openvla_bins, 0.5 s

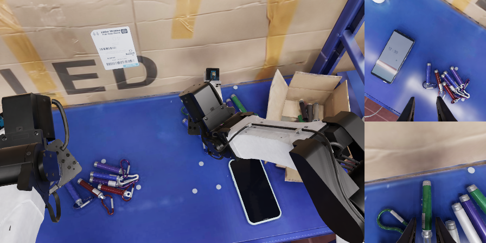R 64 -24 848, -1 -26 97, 100 2 1, 27. L -241 96 621, -27 17 95, 75 -58 32, 31. Camera 748, 0 -48 -88

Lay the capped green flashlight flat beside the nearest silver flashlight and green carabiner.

128 124 123 131 125 129 72 128 128 128 128 128 128 85
